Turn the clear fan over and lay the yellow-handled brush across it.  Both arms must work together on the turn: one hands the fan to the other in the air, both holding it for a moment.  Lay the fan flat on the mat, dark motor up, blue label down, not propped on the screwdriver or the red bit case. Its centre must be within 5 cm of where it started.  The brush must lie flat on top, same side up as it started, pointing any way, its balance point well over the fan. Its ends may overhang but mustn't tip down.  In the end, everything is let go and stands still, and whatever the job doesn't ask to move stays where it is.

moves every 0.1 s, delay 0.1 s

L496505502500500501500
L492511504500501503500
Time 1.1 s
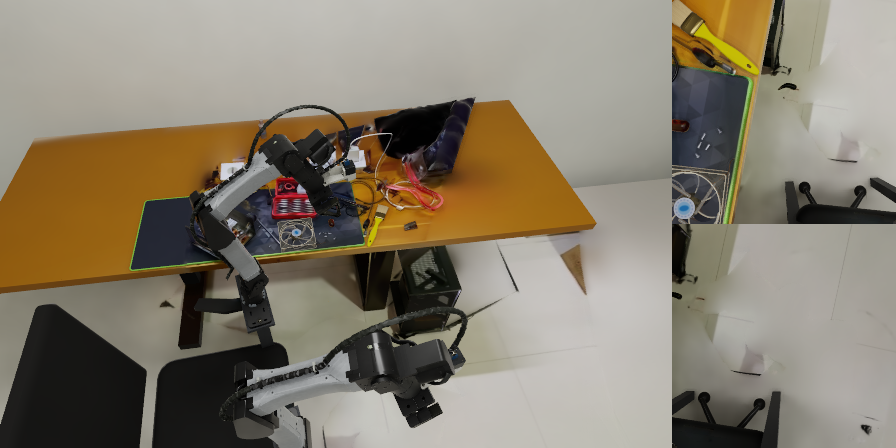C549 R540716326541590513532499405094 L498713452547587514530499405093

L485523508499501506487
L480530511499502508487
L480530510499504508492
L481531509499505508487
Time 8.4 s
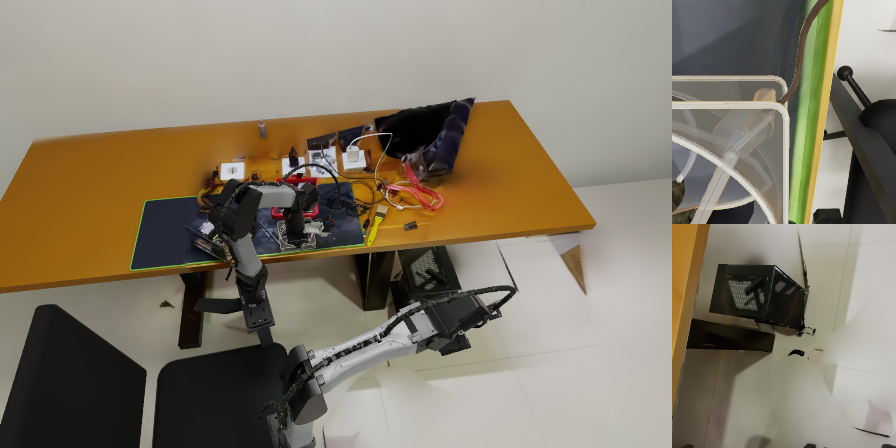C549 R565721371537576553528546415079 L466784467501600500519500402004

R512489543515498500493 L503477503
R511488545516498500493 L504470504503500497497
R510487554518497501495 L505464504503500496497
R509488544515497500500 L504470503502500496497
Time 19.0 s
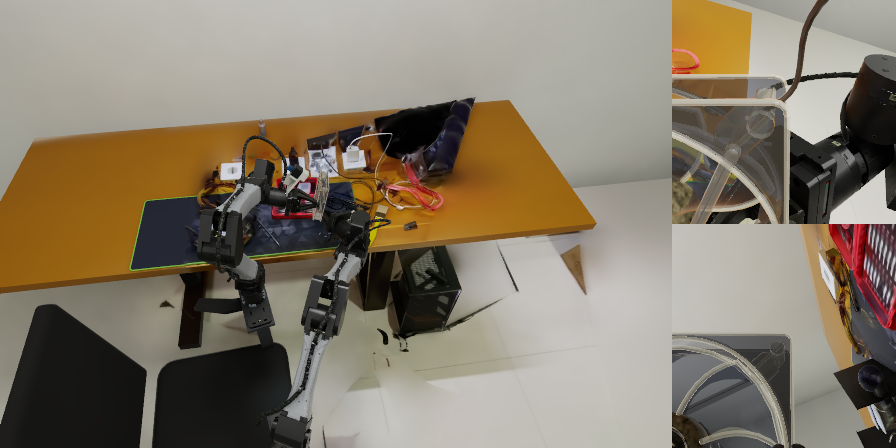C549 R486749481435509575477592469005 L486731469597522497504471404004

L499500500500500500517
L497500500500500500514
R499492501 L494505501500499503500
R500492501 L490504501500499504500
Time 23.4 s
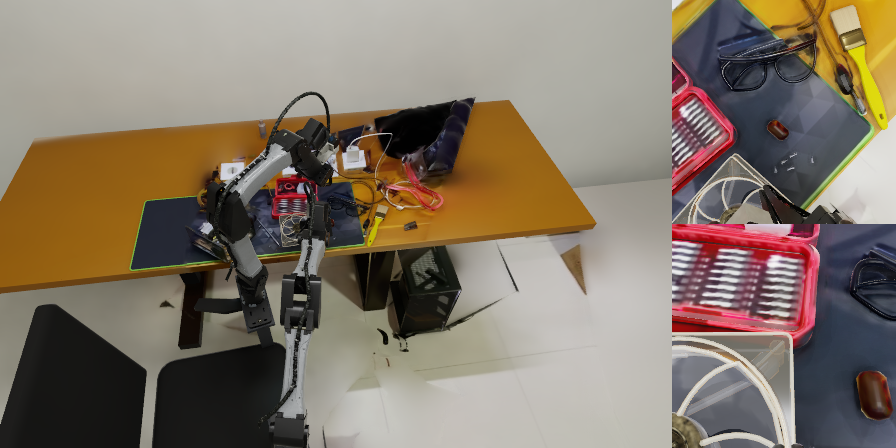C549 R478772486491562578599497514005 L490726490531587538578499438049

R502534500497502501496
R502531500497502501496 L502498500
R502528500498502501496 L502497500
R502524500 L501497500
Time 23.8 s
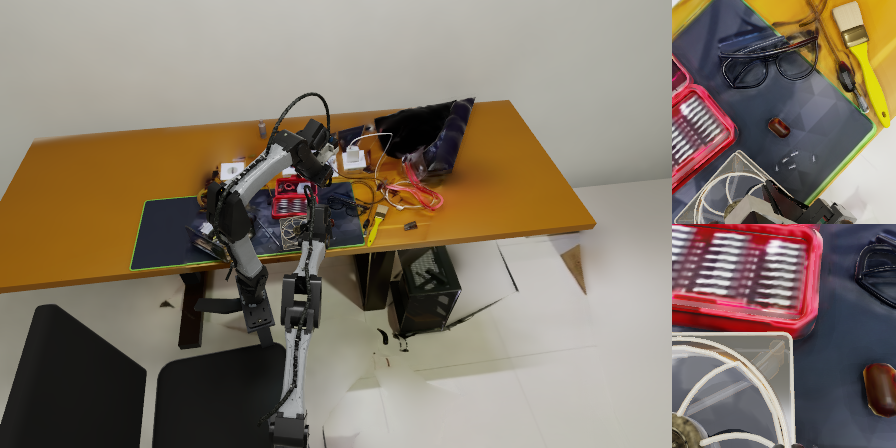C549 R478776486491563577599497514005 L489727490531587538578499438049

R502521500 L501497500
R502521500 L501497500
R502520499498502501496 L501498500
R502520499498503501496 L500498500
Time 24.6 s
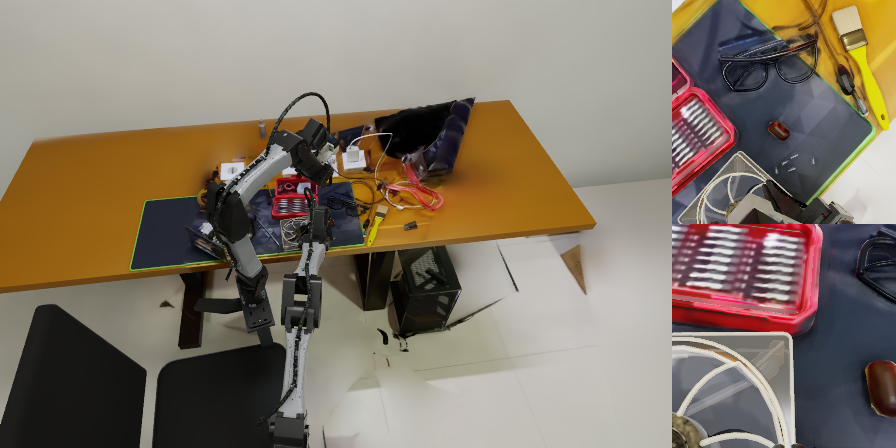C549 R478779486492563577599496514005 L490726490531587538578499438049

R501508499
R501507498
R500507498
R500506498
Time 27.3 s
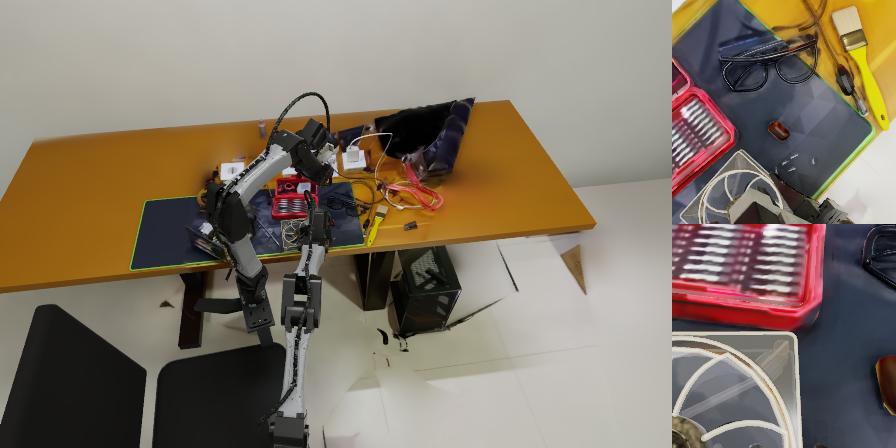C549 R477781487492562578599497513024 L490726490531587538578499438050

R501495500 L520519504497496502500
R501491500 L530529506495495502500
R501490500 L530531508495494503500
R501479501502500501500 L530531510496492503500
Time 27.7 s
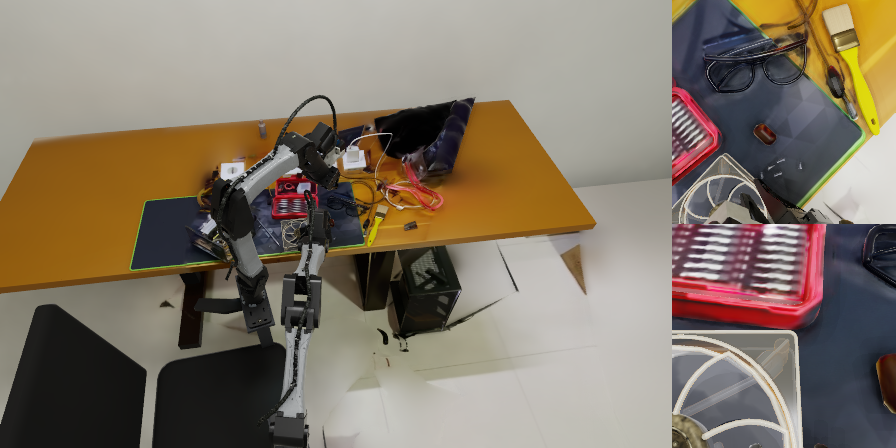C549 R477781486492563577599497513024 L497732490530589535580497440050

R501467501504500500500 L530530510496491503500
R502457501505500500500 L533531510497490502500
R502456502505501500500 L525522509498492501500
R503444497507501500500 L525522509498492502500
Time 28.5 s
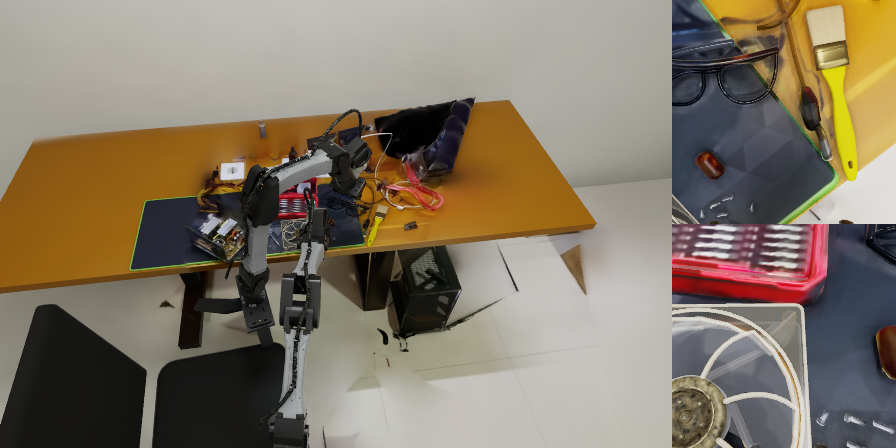C549 R477777482492567574599498513024 L514748493522593530587496450050

R504440506513500500500 L503505504500497501500
R510450496512499501500 L513511506500496502500
R516450486512498501500 L523522507498494503500
R522445478513497502500 L532533507496493504500
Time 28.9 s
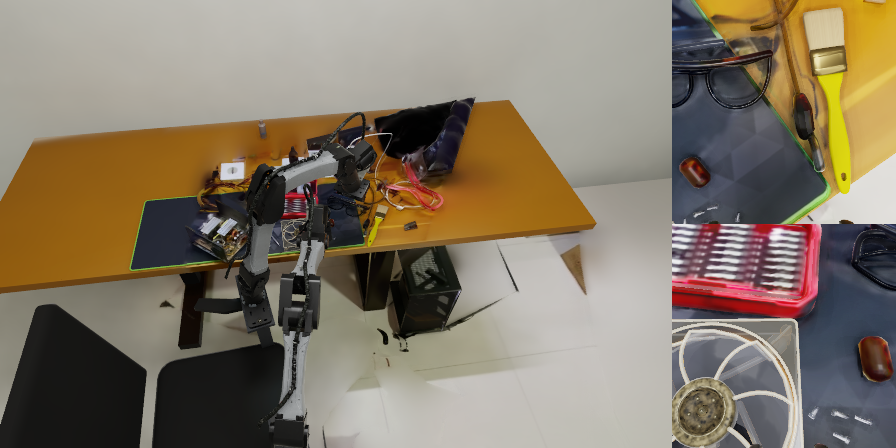C549 R478775477491568573599499513024 L518750495521593531589495454050

R519435490516497501500 L523532503495494505500
R521428493520496501500 L519530502496494505500
R521430491522494501500 L518525503497493505500
R524437481521493502500 L522527504496493505500
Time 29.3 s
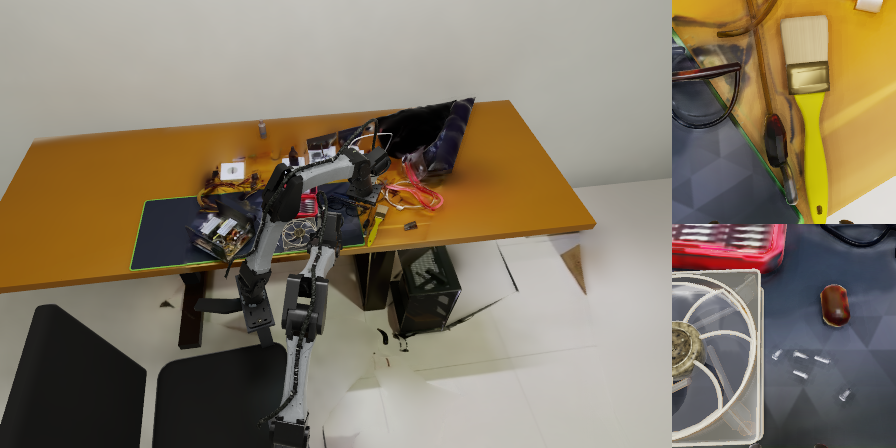C549 R487771469489567574599502513024 L527759496518594528591494459050

R518440489520494501500 L515527501496494506500
R519439488521494500500 L506525498496495506500
R517438484522493499500 L501520497497496506500
R517439475522492500500 L503517499497497505500
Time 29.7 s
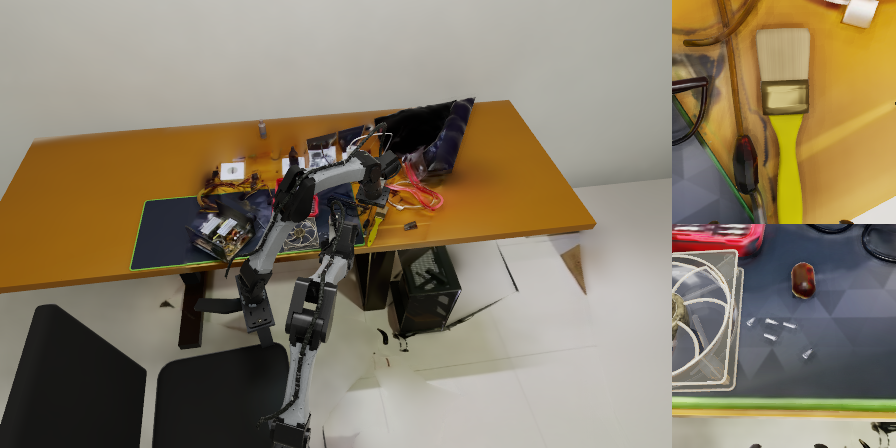C549 R495770460485563576599506514024 L532764497516595526593494464050

R512439484521492499500 L504516499498498505500
R514439483522493498500 L500516498498499506500
R512441479522493497500 L496514496498499506500
R511446469522492498500 L496512497498500506500
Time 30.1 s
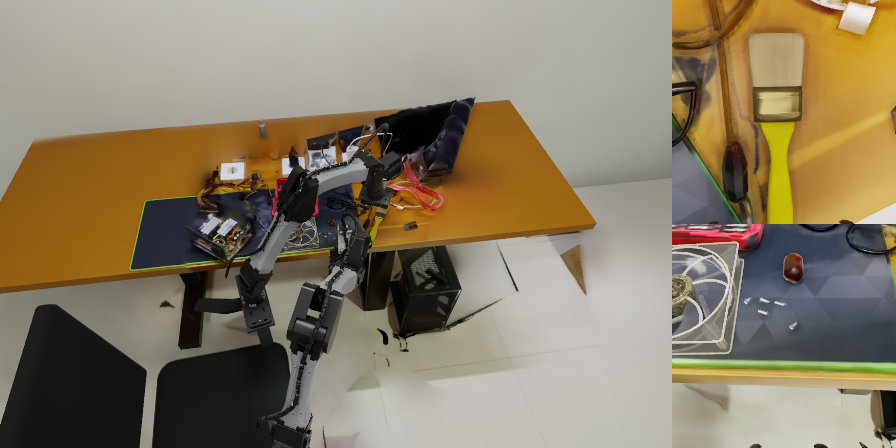C549 R500767451481558579598509518024 L534765497516595526594494466050

R508446479521493497500 L496511498499500505500
R508445478522493496500 L496511498499500505500
R506447475522492495500 L496511497499500505500
R504450466522492495500 L496509498499500504500
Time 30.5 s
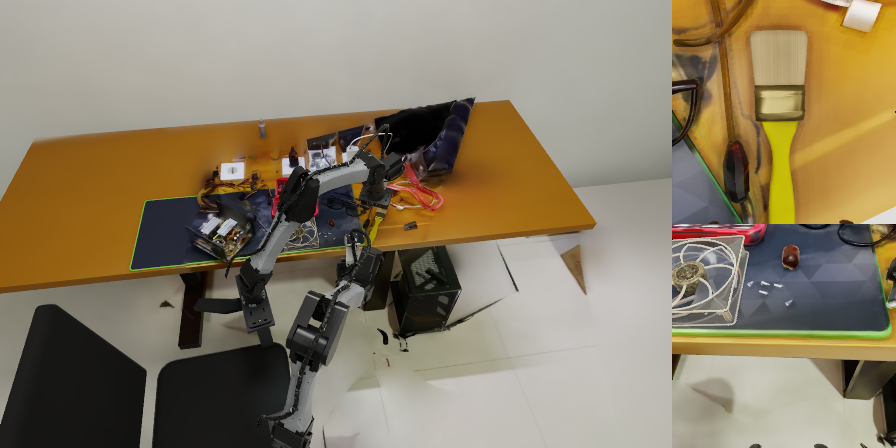C549 R504765442478553582597510520024 L534766497514596525594496466050

R502450476520492495500 L498505499
R503454478520493495500
R500458481519493495500 L500498501
R497464479517493495500 L501498501
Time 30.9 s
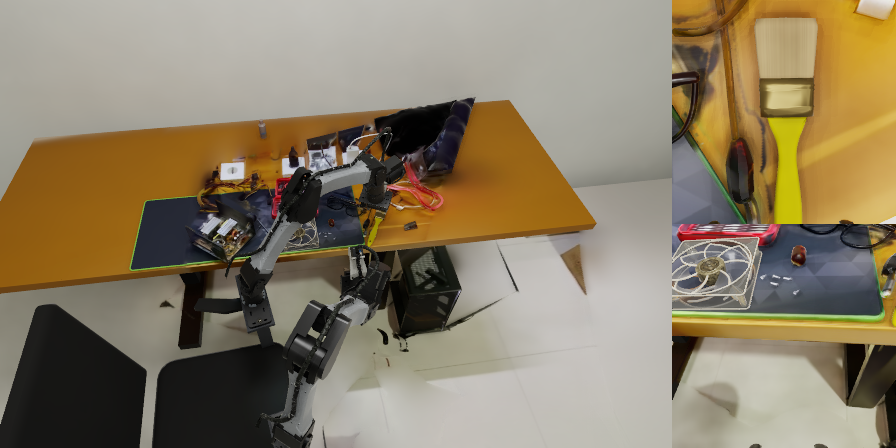C549 R505763430474546585596510524024 L533768497511596525594498466050

R497464482516494495500 L501498501
R499462487516495494500
R499462491516495493500
R499463494515495493500
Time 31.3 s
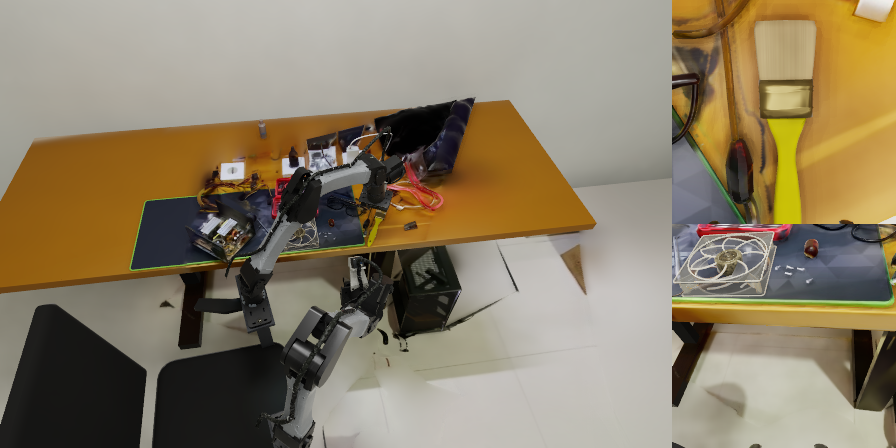C549 R505764424471543585596511526024 L533768497511596525594498466050

R499466495514496494500
R499467494513496494500
R499469494513496495500
R499468494513496494500
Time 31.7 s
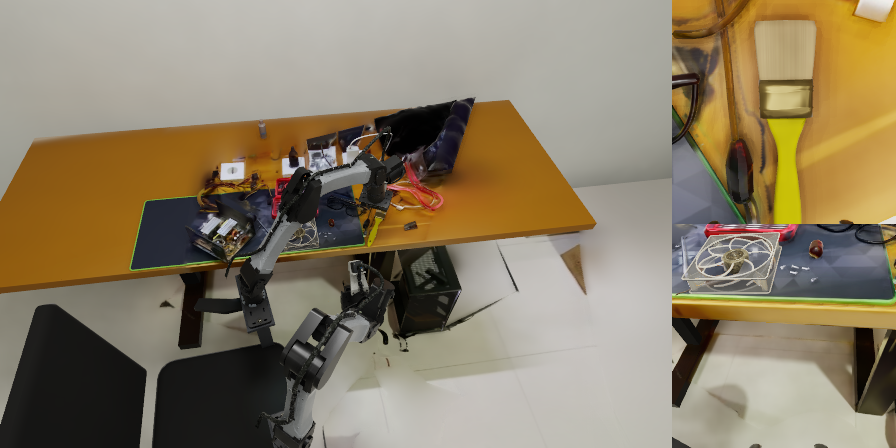C549 R505764422470542586595511528024 L534768497511596525594498466050

R499468496512497494500
R499467498512497494500
R499465500512497494500
R500466501512497494500
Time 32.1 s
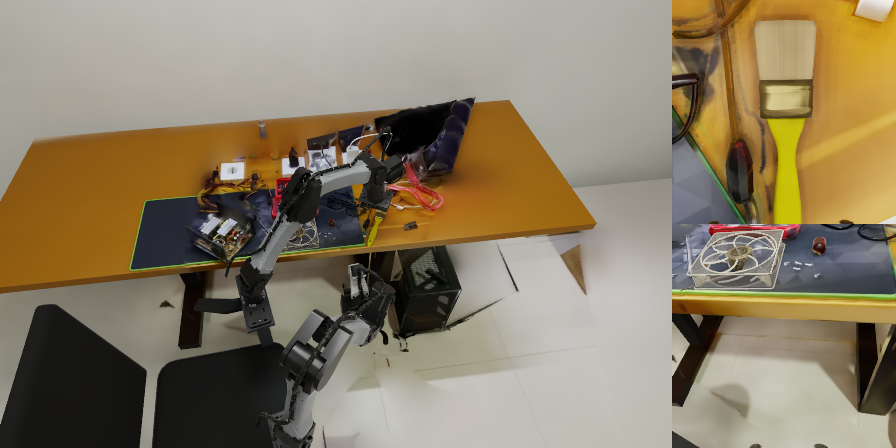C549 R504765420469541586595512528024 L534768497511596525594498466050

R500466501512497494500
R500467501512498494500
R500467501511498494500
R500470502510498494500
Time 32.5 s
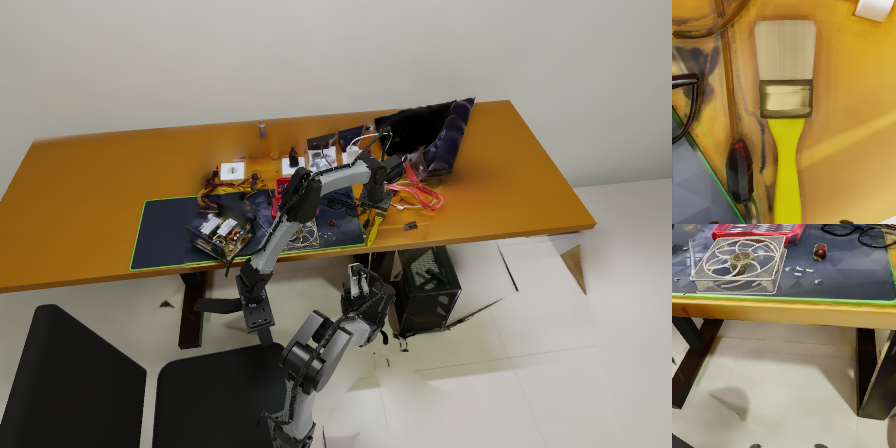C549 R504763420469539587595510529024 L534768497511596525594498466050

R500478502507498496500
R500491501504499498500
R501499501
hold
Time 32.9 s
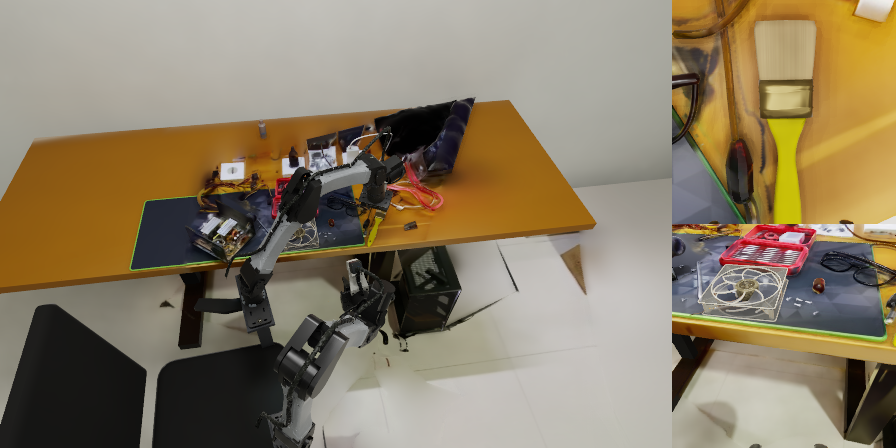C549 R504756421469533589595503532024 L534768497511596525594498466050

R501503500
R500503500
R500503500
R500503500
R500503500
R500503500
R500503500
R500503500
R500503500
R500503500
R500503500
R500503500
R500503500
R501503500
R501503500 L501505501
R500502500 L503510502
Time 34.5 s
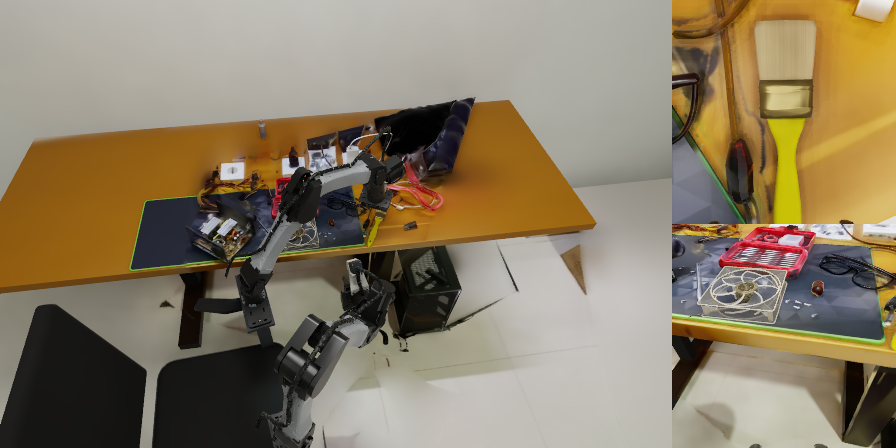C549 R504756421469533589595503532024 L534768497511596525594498466050

L505524505500500500495
L507535507499500500495
L506538507499500501495
L504539505499500502494
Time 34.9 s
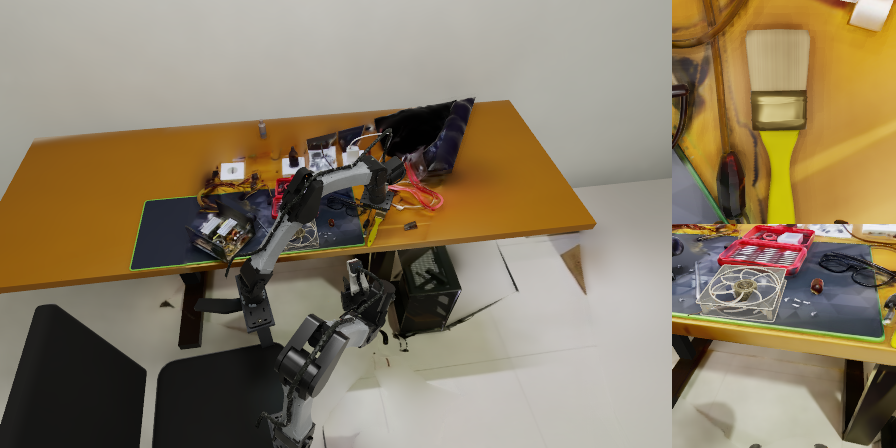C549 R505756421469533589595503531024 L536773498512596525594498466045

L502533505499500501495
L501529505
L500527505
L499523504
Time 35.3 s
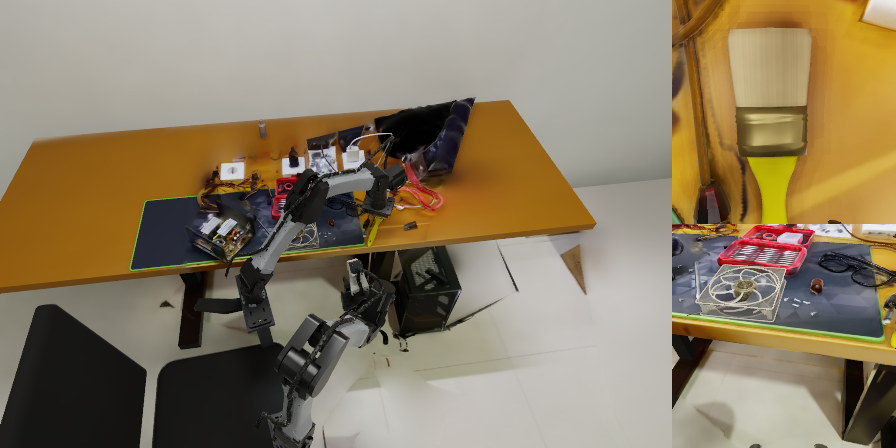C549 R505756421469533589595503531024 L537779499512596525594498466040

L498521503
L497521502
L496522502
L495523502
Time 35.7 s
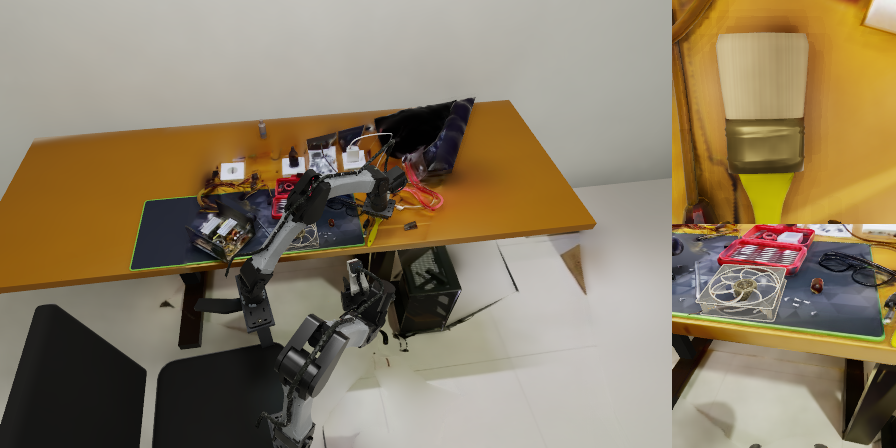C549 R505757421469533589595503531024 L538782500513596526594497466040

L495523501
L495522501
L495518501
L495516501
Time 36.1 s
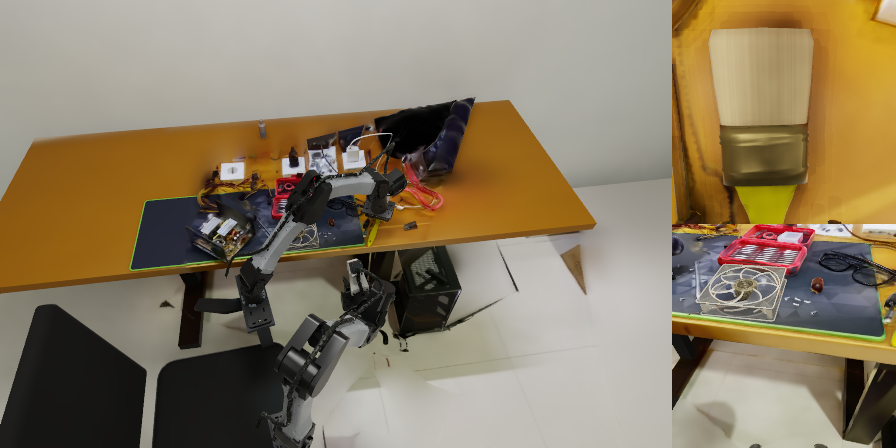C549 R505757421469533589595503531024 L538784500512596526594497466040

L495514501
L494514500
L494514500
L494514500
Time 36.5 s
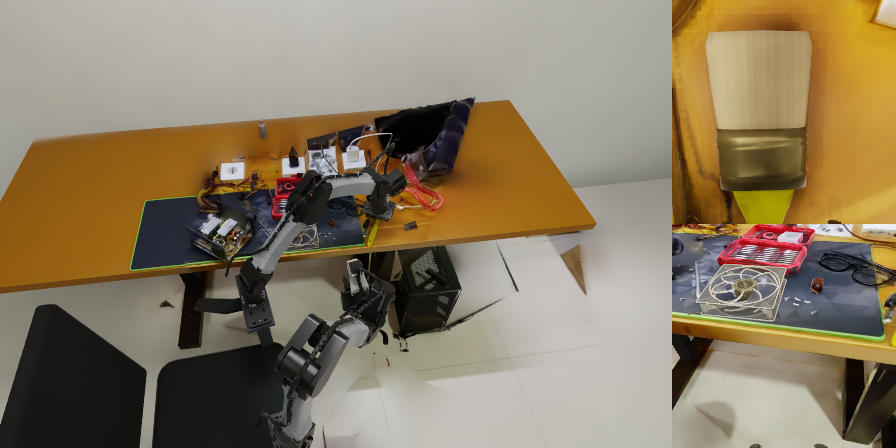C549 R505757421469533589595503531024 L538785500512596526594497466040

L495512500498500502495
L497508500499500501495
L499503500500500500494
L500500500500501500494
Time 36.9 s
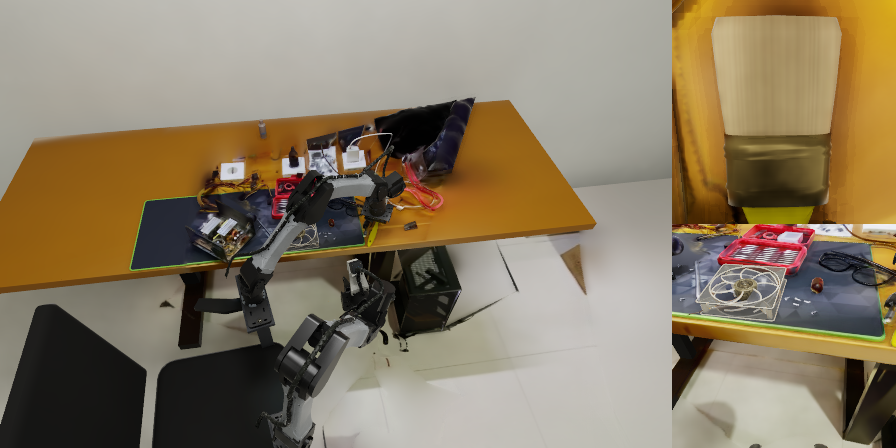C549 R505757421469533589595503531024 L536788500511596525594498467035

L501500500500501500494
L501500499500501500494
L501500499500500500494
L501500499500500500494
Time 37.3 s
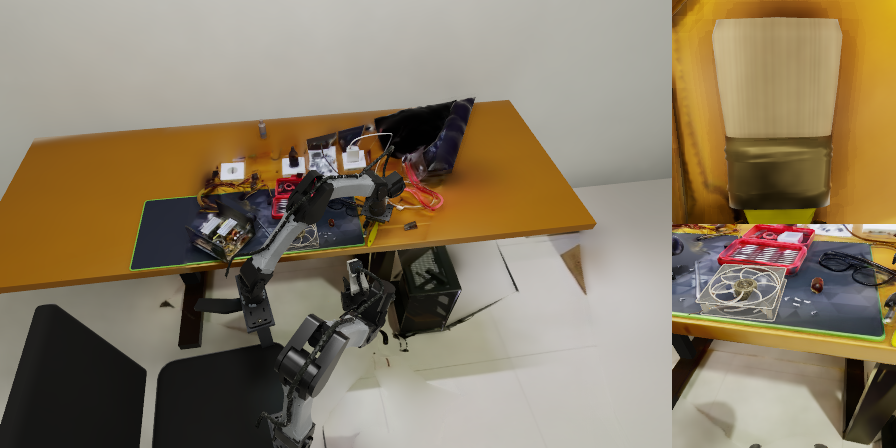C549 R505757421469533589595503531024 L536788500511596525594498466028

L501500499500500500495
L500500499500500500495
L501500499500500500507
hold
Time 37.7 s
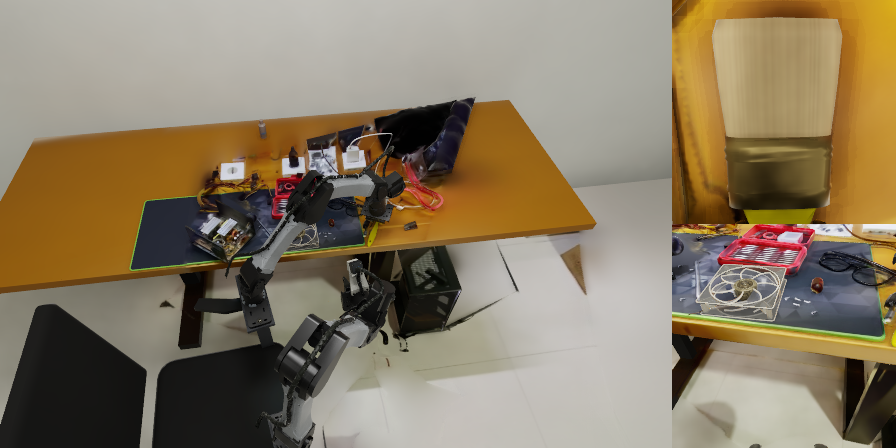C549 R505757421469533589595503531024 L536788500511596525594498466028

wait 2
L501495499
L501490500
L501477500500500499500
L502465501
L499448501502500497500
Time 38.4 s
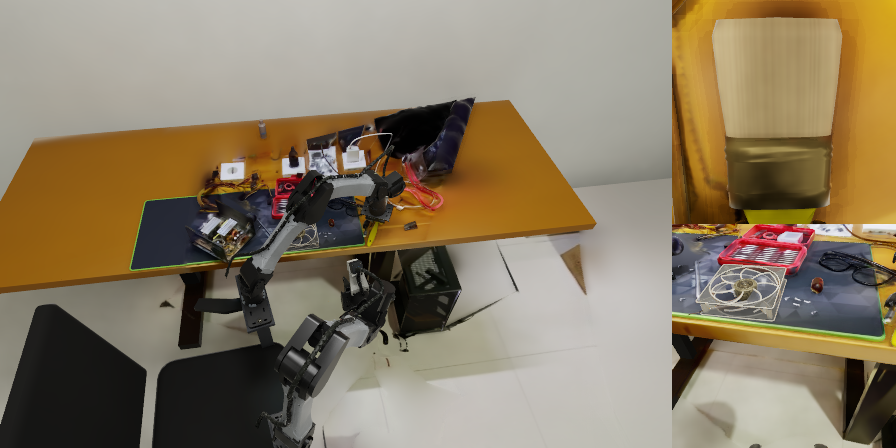C549 R505757421469533589595503531024 L536786500510597524594499466028

L496434501504501496500
L482432497504503495500
L472427497506505494500
L461442496505507494500
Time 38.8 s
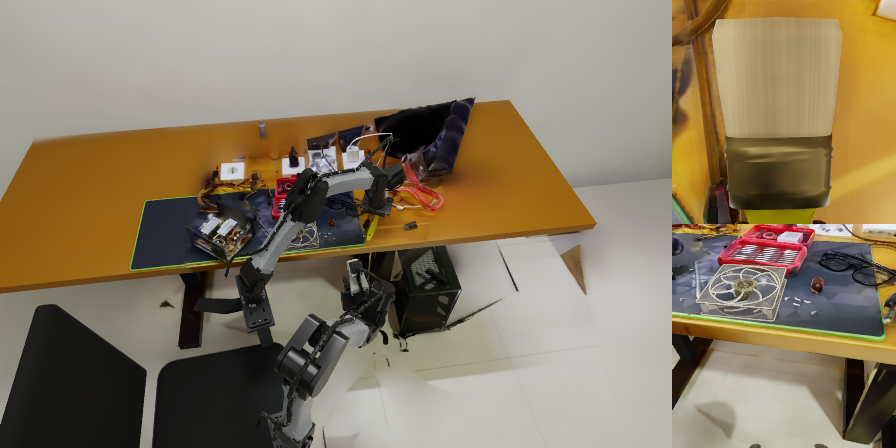C549 R505757421469533589595503531024 L533774498513596524593497464028

L456463496505508496500
L460481497504509498500
L464489497504510498500
L466487498504510497500
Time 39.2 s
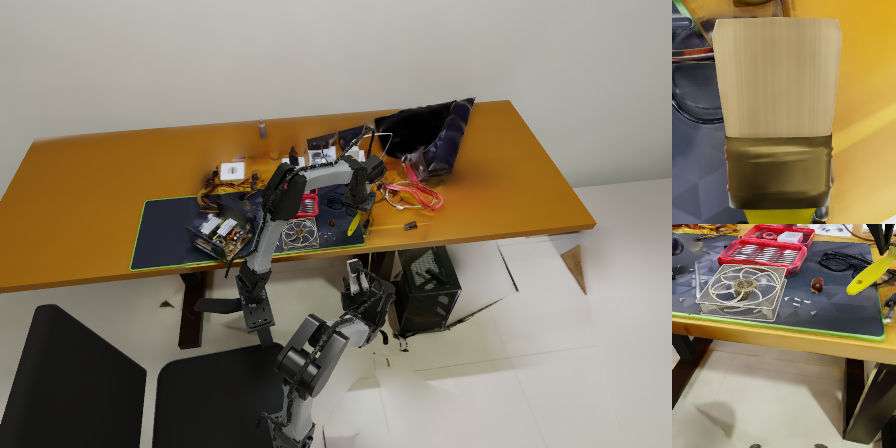C549 R505757421469533589595503531024 L519769496513596524591498459028

L466483498505510496500
L465480499506510495500
L465481499506511495500
L465484498506511496500
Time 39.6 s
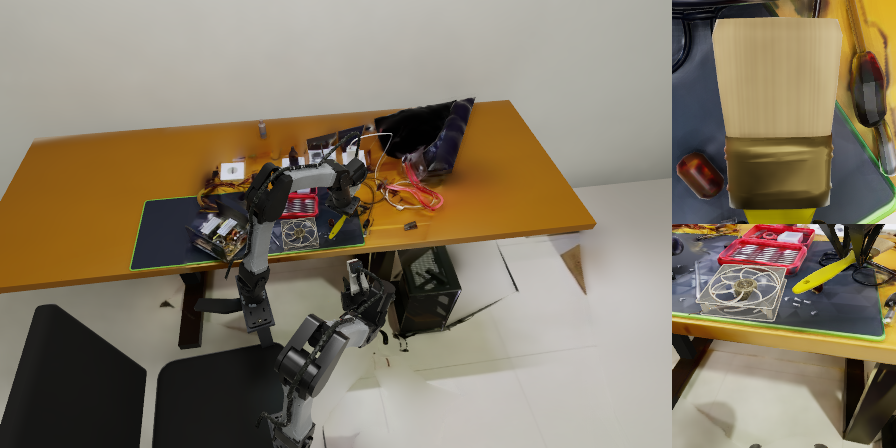C549 R505757421469533589595503531024 L503770492514597522587498451028

L465486498505511496500
L464487497505512497500
L465487497505511497500
L465488497505512497500
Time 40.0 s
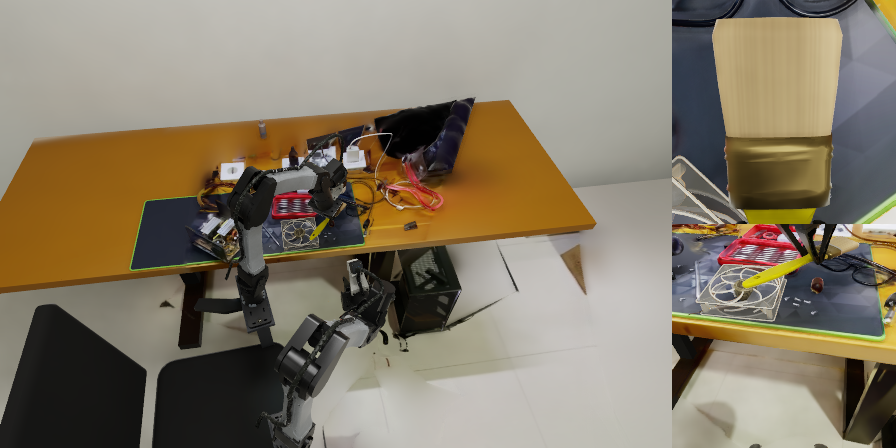C549 R505757421469533589595503531024 L489770490515597521583499444028

L464489496505512497500
L464491495504512498500
L465495494503512498500
L468498494502512499500
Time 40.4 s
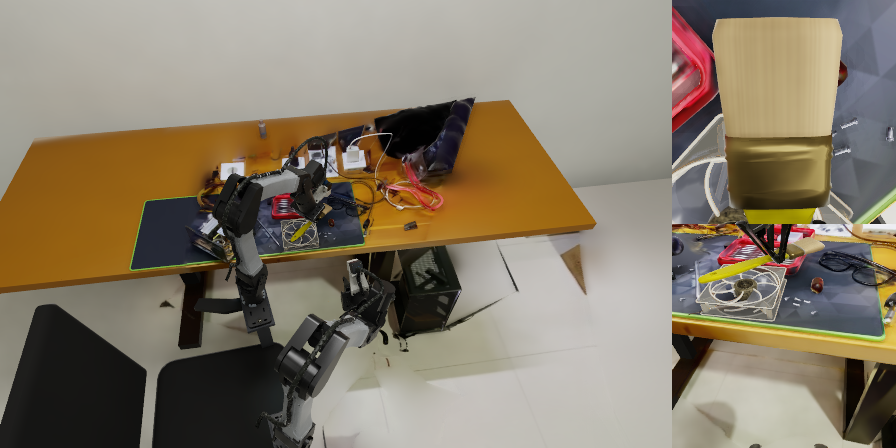C549 R505757421469533589595503531024 L478771488516597520579499439028

L476499495502511499500
L483501496502510498500
L489503497503508498500
L493501499503506497500
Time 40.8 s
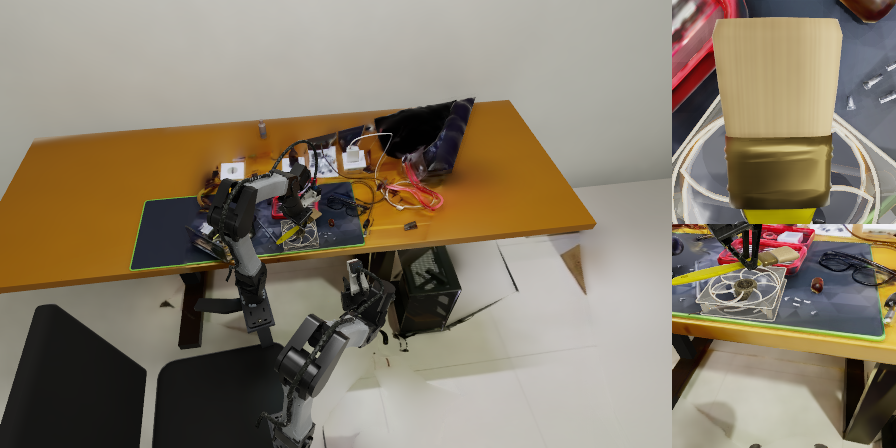C549 R505757421469533589595503531024 L468775485516597516574499433028

L498501502504504497500
L502500506505503496500
L503499506505502496500
L503499506504501497500
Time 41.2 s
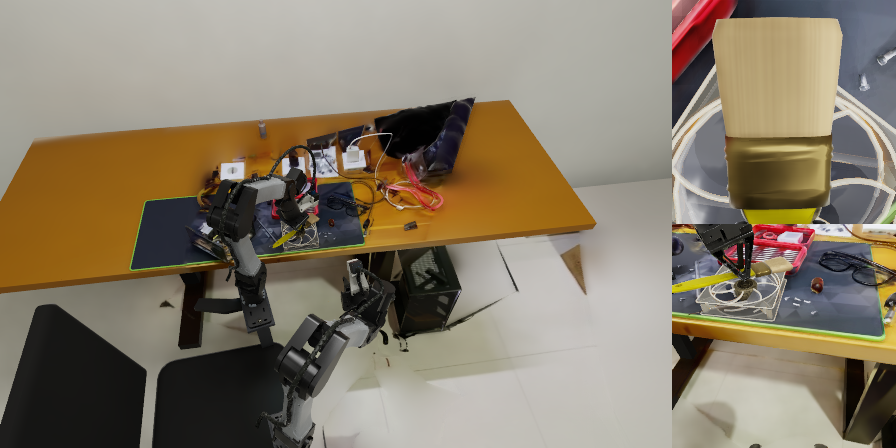C549 R505757421469533589595503531024 L466778484516597515572499430028

L503500506504501497500
L503501505503501497500
L502503504503501498500
L502503504502500498500
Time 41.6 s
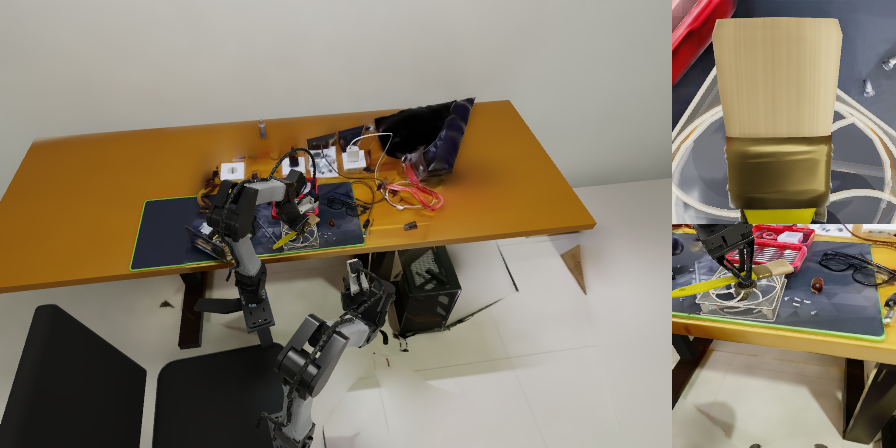C549 R505757421469533589595503531024 L467780484517597517571499430028

L502502504502500498500
L502500504502500498500
L502500502
L501499501
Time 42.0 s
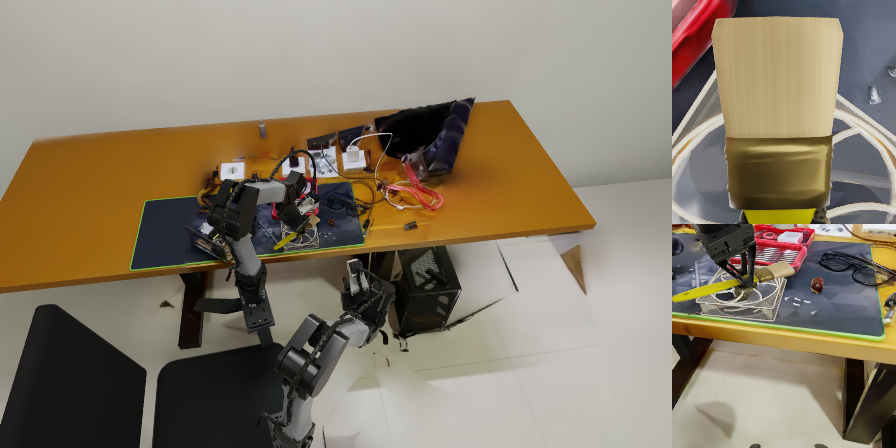C549 R505757421469533589595503531024 L467781485518597518571500430028

hold
hold
hold
hold
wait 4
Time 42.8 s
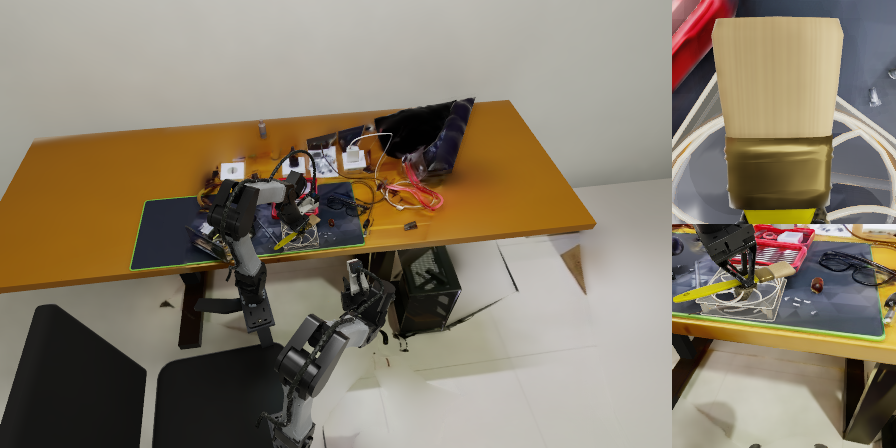C549 R505757421469533589595503531024 L467781485519597518571499430028

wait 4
L500499501501500500521
L500499501500500500521
L500498501501500500513
L500498502
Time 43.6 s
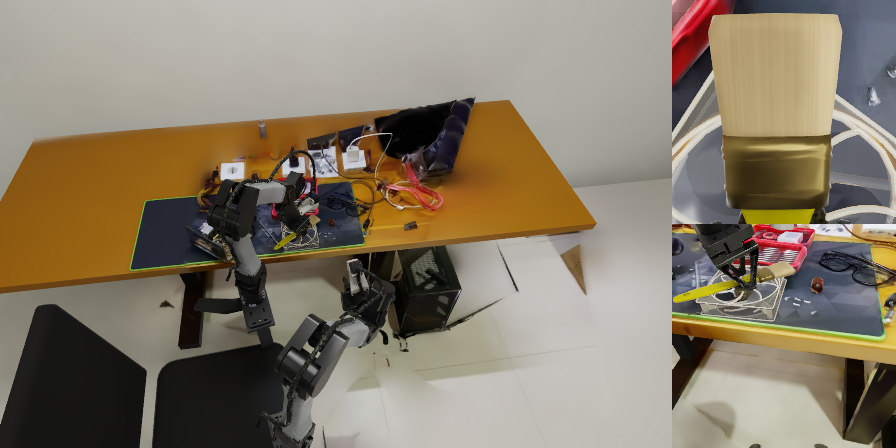C549 R505757421469533589595503531024 L467781485519597518571499430048

L500498502
L500498501
L500498501
hold
L500495501
L500492502
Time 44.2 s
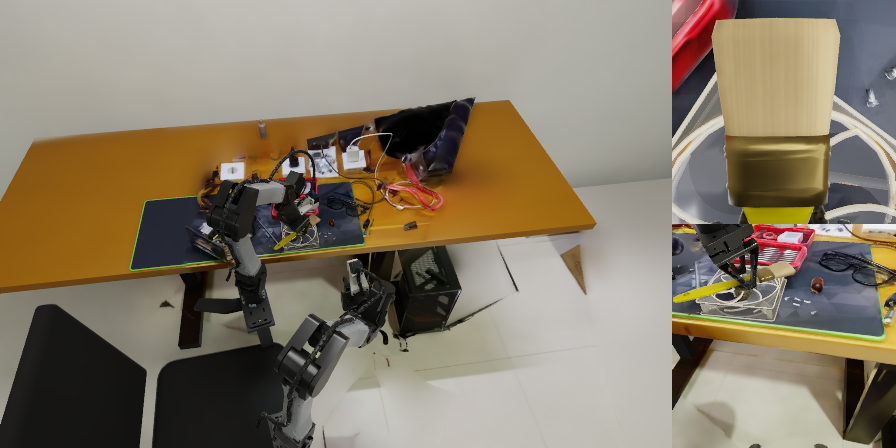C549 R505757421469533589595503531024 L467781485519596519571499430048

L500481502501500500500
L500471502
L500458501
L498451499
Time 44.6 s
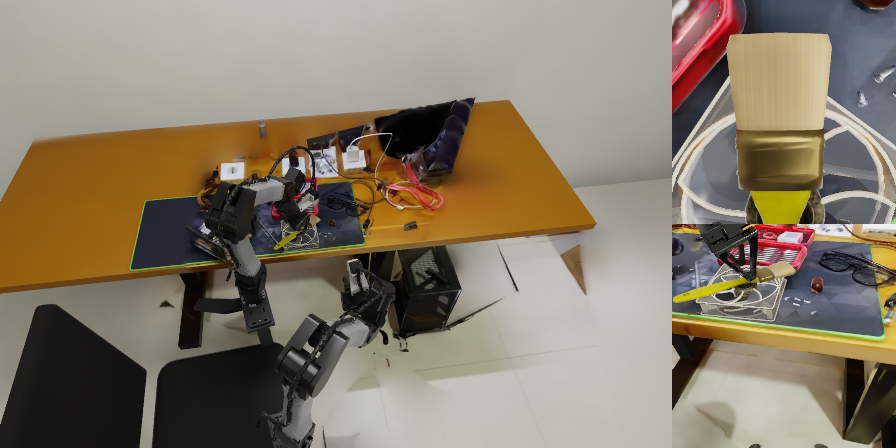C549 R505757421469533589595503531024 L468774486520596521571500430048

L495451494
L493454490495500502500
L492466487494500503500
L493477487494500503500
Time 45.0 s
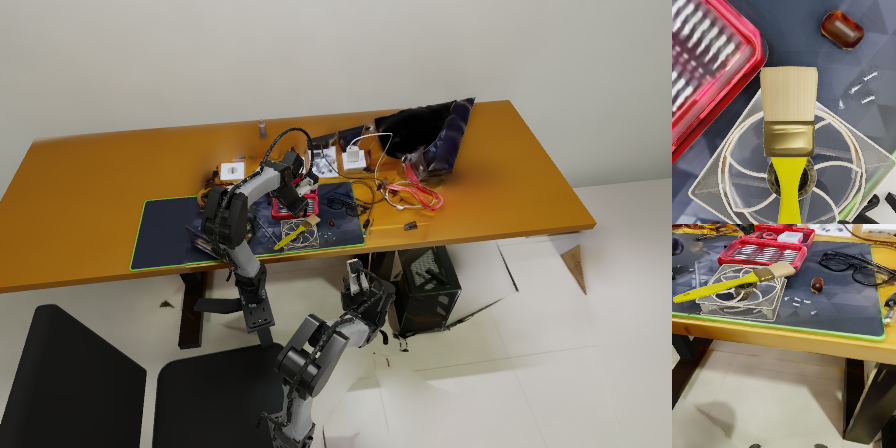C549 R505757421469533589595503531024 L468759487521595524571501430048

L494490487494500503500
L496495491495500502500
L498497495497500501500
L499496498
